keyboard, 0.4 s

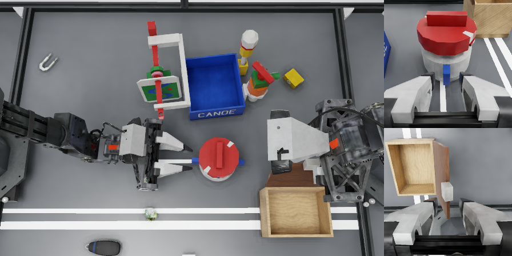R 210 593 119, 0 100 3, 1 -3 100, 30. L -19 765 156, 94 32 -4, -4 0 -100, 32. Camera 821, -1 96 29, 100 1 0

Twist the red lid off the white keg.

R> x1 L> d9 f4
